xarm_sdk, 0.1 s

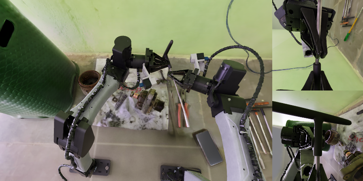R 395 -110 311, 40 89 -21, 10 -26 -96, 5. L 439 -92 313, 1 -100 -3, -4 3 -100, 13. Camera 148 2 756, 35 4 -93, 8 -100 -1
right.set_servo_cartesian([395.0, -109.7, 311.1, -102.1, -11.1, -21.8])
right.set_gripper_position(48)
left.set_servo_cartesian([439.2, -91.8, 313.3, -91.8, -2.0, -179.4])
left.set_gripper_position(120)

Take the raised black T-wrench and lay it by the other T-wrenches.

right.set_servo_cartesian([395.1, -109.7, 309.2, -102.0, -10.5, -21.5])
right.set_gripper_position(0)
left.set_servo_cartesian([439.2, -91.7, 313.1, -91.8, -2.0, -179.4])
left.set_gripper_position(0)
